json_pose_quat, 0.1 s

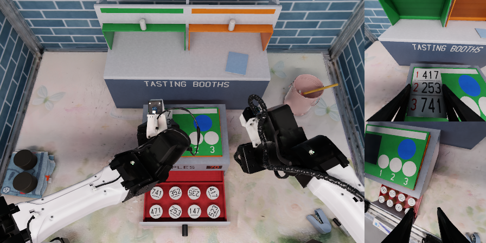R 255 -158 181, 33 31 -89, 33 -92 -20, 45. L 341 62 185, 88 2 -48, 3 -100 2, 59. Camera 2 -4 867, 45 1 -89, 1 -100 -1
{"right": {"position": [0.255, -0.158, 0.181], "rotation": [0.132, -0.962, -0.145, -0.189], "gripper": 0.045}, "left": {"position": [0.341, 0.062, 0.185], "rotation": [0.001, 0.861, 0.020, 0.509], "gripper": 0.059}}

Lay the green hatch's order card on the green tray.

{"right": {"rotation": [0.132, -0.962, -0.145, -0.190], "gripper": 0.046}, "left": {"position": [0.338, 0.066, 0.176], "rotation": [-0.005, 0.865, 0.022, 0.502], "gripper": 0.056}}
